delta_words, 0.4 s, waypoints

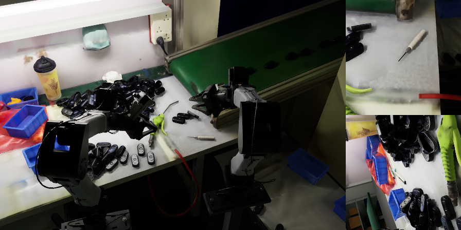R 71 752 918, -83 42 38, 35 90 -25, 30. L -82 783 838, 77 48 41, 50 -6 -86, 56. Camera 935, 0 66 75, 100 0 0

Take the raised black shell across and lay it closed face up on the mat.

R right 62 up 36 away 38 tipaway 7 cw 14 tipright 19 open 15 L right 8 down 3 away 4 tipnear 2 cw 2 tipleft 14 close 4
